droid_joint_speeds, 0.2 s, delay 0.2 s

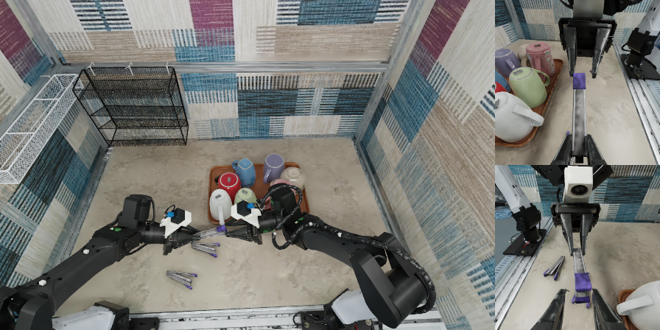R joints 31 81 38 14 -57 -26, 224 -7 172, -3 96 -26, 100 3 0, 29. L joints -17 69 35 -15 57 43, 219 92 152, 10 -91 -41, -99 -12 3, 16. Camera -123 -58 883, 64 -1 -77, -3 -100 -2

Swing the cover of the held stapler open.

[0.06, 0.11, 0.07, -0.01, 0.00, 0.01, 0.69, 0.00, 0.01, 0.01, 0.00, 0.00, 0.00, 1.00]
